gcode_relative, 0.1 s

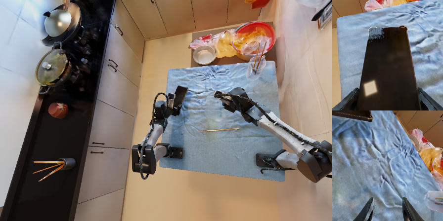R 318 -42 175, 55 45 -71, 81 -48 32, 41. L 320 266 81, 72 -27 -64, -34 -94 2, 81. Camera 2 4 1060, 25 30 -92, 8 -95 -29

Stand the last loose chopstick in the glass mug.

T1 G91 G1 X-8.1 Y8.4 Z-5.6 A-2.2 B1.6 C1.4 S41.7
T2 G91 G1 X-0.8 Y0.2 Z-0.5 A0.0 B0.0 C0.0 S39.7
